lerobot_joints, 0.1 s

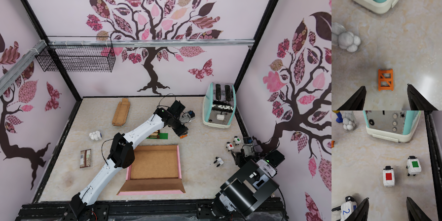R joints -56 77 32 -21 -49 -55, 247 -450 79, 79 17 -59, 18 -98 -5, 55. L joints -46 153 150 -55 11 17, 407 -176 74, 23 -50 -84, -91 -41 0, 62. Camera -143 -54 879, 65 -2 -76, -3 -100 0
{"right_j1.pos": -55.9, "right_j2.pos": 76.8, "right_j3.pos": 32.3, "right_j4.pos": -20.6, "right_j5.pos": -48.7, "right_j6.pos": -54.6, "right_grip.pos": 59, "left_j1.pos": -45.8, "left_j2.pos": 153.2, "left_j3.pos": 149.5, "left_j4.pos": -54.9, "left_j5.pos": 10.7, "left_j6.pos": 16.6, "left_grip.pos": 66}

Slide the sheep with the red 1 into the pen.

{"right_j1.pos": -54.4, "right_j2.pos": 79.7, "right_j3.pos": 35.9, "right_j4.pos": -20.5, "right_j5.pos": -51.1, "right_j6.pos": -57.8, "right_grip.pos": 60, "left_j1.pos": -43.8, "left_j2.pos": 145.8, "left_j3.pos": 144.4, "left_j4.pos": -59.2, "left_j5.pos": 12.5, "left_j6.pos": 19.6, "left_grip.pos": 66}
